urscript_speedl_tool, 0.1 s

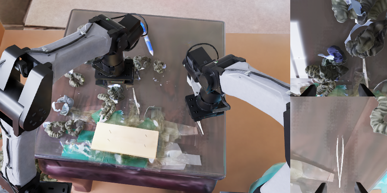R 162 795 326, -1 100 0, 96 1 27, 39. L -87 779 420, -1 100 -2, 100 1 -3, 60. Camera 843, 0 90 44, 100 0 0

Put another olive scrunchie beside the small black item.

speedl(in_tool([-0.004, -0.001, 0.030, 0.00, 0.00, 0.00]), a=5) # right
rq_move(145) # right
speedl(in_tool([0.009, 0.006, 0.091, 0.00, 0.00, 0.00]), a=5) # left
rq_move(92) # left
